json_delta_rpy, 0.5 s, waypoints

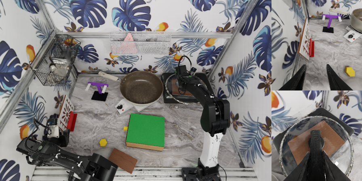R 526 -297 163, 56 -45 -70, -65 -76 -3, 32. L 181 435 170, 82 3 -57, 5 -100 1, 49. Camera -122 54 902, 62 0 -78, 0 -100 1

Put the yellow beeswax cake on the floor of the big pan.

{"right": {"position": {"x": 1.0, "y": 1.1, "z": 0.8}, "rotation": {"roll": 0.4, "pitch": 0.2, "yaw": 0.2}, "grip": 0.70}, "left": {"position": {"x": 26.5, "y": -28.3, "z": 45.7}, "rotation": {"roll": -2.5, "pitch": -6.2, "yaw": -5.7}, "grip": 0.59}}
